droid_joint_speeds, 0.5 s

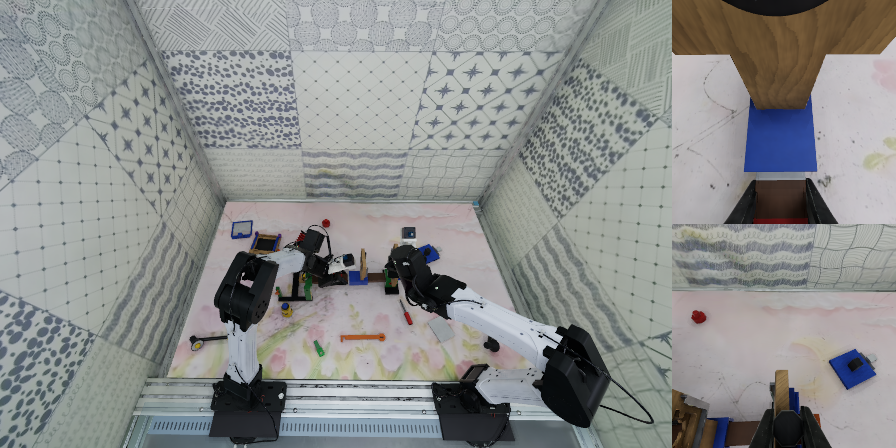R joints 40 78 52 -12 34 22, 352 -127 204, 86 0 -50, 1 -100 1, 17. L joints -22 114 68 -20 40 57, 350 42 41, 1 -73 -69, -100 -3 1, 30. Camera -95 65 906, 62 1 -78, 1 -100 0

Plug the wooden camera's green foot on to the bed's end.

[0.05, 0.05, 0.04, -0.02, 0.05, -0.03, 1.00, 0.00, 0.00, 0.00, 0.00, 0.00, 0.00, 1.00]
